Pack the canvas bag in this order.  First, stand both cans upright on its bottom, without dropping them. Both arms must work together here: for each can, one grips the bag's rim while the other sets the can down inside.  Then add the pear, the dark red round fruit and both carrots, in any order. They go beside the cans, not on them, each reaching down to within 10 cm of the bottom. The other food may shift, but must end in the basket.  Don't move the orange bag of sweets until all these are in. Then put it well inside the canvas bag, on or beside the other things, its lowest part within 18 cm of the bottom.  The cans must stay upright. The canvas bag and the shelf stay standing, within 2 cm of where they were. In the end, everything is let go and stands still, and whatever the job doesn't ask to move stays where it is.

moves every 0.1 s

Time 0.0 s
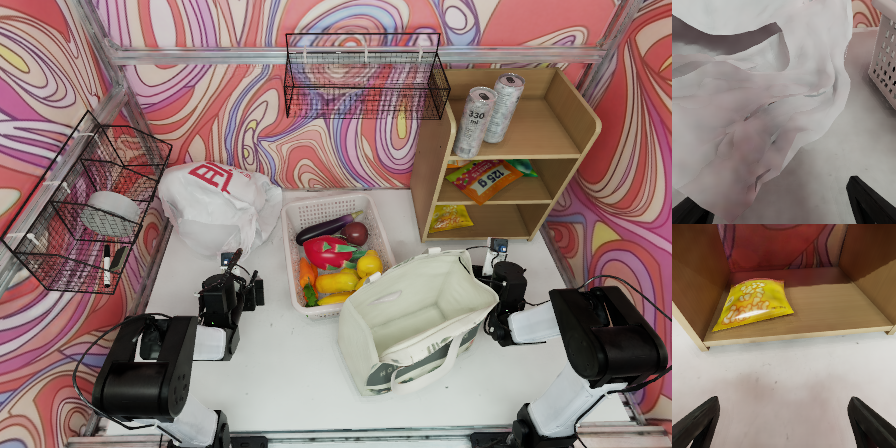C550 R591699385507537593600502492090 L436702373491547588600504508090

R502489500 L506485496500501500500
R504477500500498501500 L511470492500503500500
R505460500 L521445487500506500500
R506443503503497501500 L529430484499508500500
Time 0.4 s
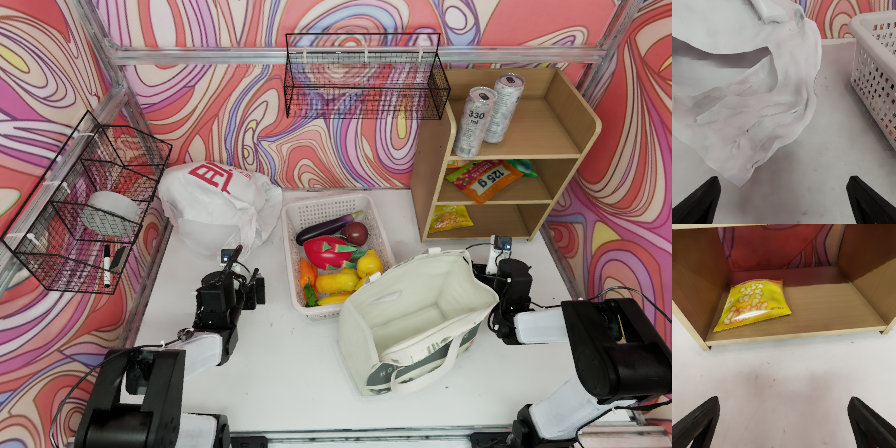C550 R592694384506538592600502492090 L440691371495545589600504504090

R504432504502496501500 L535427482496512500500
R502430502500495501500 L537435478492514501500
R500429500498495500500 L541448473488518502500
R499430498498495500500 L546455470486522503500
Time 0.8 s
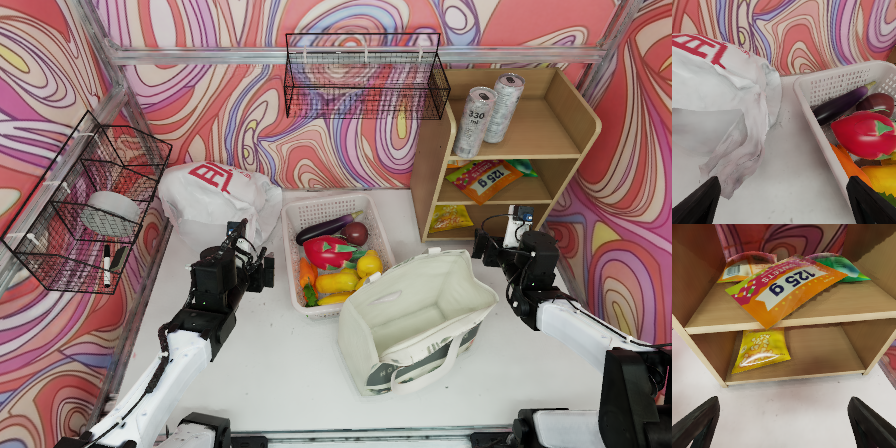C550 R594669387504532595600504495090 L452664367509543590599503489090

R500431500499492499500 L552456468487527504500
R502431502501490500500 L556453467488531504500
R508432508506484500500 L559452464490535504500
R509432512511478501500 L561454462490537504500
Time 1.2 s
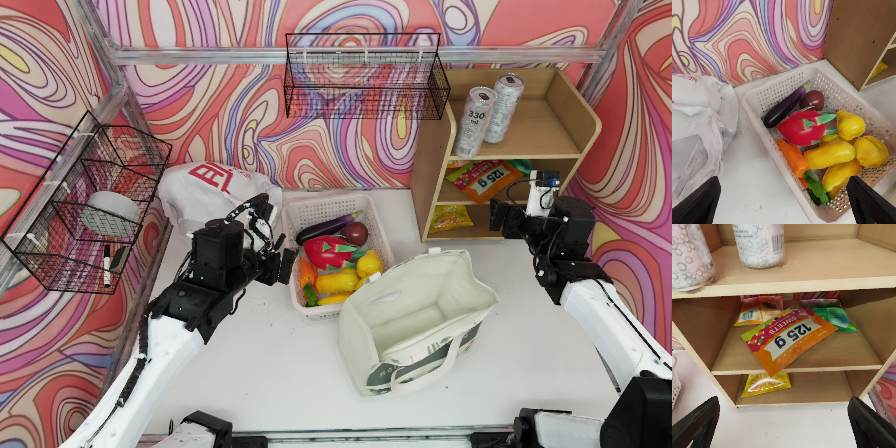C550 R598646390497527596600505502090 L470646360534550580591503459090

R511442516515472501493 L563460458490538505500
R507453520517467501493 L563463454490539506500
R504461520519464501494 L562464449491538506500
R502457519523463501500 L559464446492538506500
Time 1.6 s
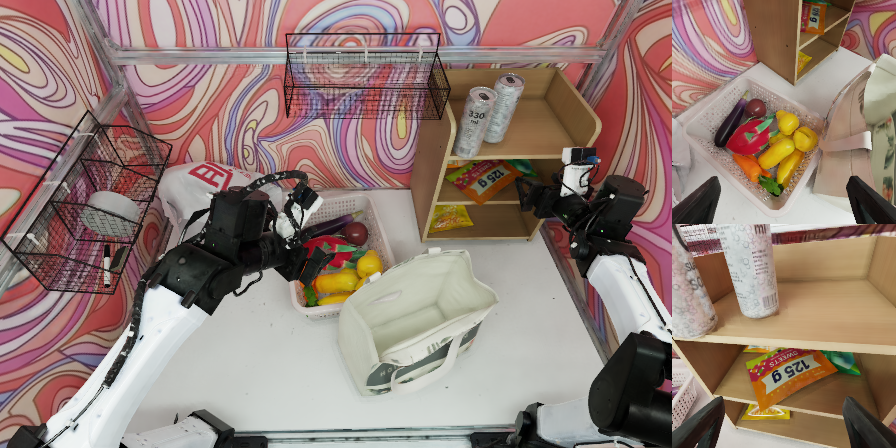C550 R607637398474516595596508525082 L490631350559556558569502428090

R498454513524467500500 L556466441493536506493
R495454507523471499500 L552468439493535507493
R490461499517479498500 L542475445494529506494
R490469495512486498500 L531481454495524506500
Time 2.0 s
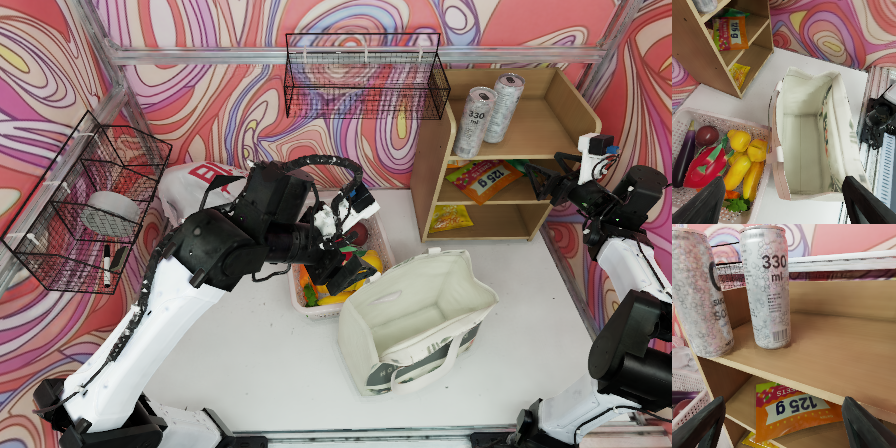C550 R608630403452500588588504548081 L509619335572561533541501409083

R491477493508492498500 L514493469496515505500
R495482495505496499500 L504499481497509504500
R498485497504498499500 L499502489498505502500
R499487497503498500500 L499499492499503501500
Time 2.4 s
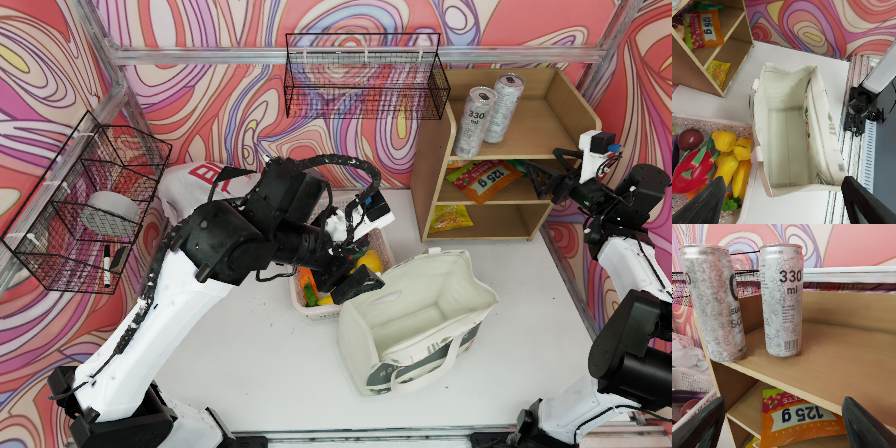C550 R606628403448497586586502552081 L511619331572565526534499406082

R499488498503499499500 L501497494
R500492498 L501496495
R501496499 L502496496
R501498499 L502496497
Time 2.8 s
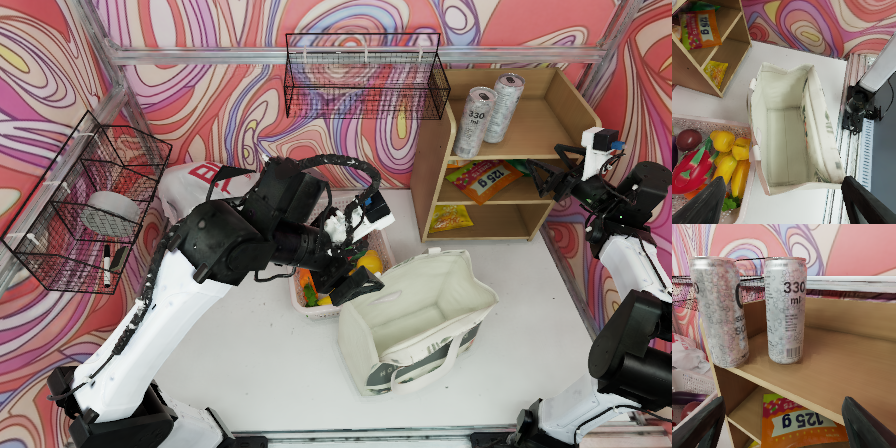C550 R606626402447496585585500553081 L511618329572565524533499405082

L502498498
L501499499
hold
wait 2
R495498508
